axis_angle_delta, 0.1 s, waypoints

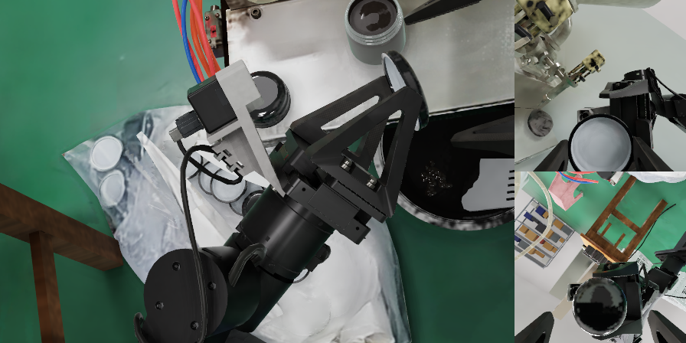R 217 -76 560, 22 89 -41, -80 -7 -60, 89. L 217 -33 555, 49 -84 24, -60 -13 79, 59. Camera 18 -5 1013, 36 15 -92, -24 -94 -25

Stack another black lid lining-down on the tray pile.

right position: 0.2 1.5 -0.2; rotation: -0.52 -0.14 -0.85 1.2; gripper: 8.9
left position: 0.1 0.1 0.0; rotation: -0.27 0.96 0.01 0.5; gripper: 5.3
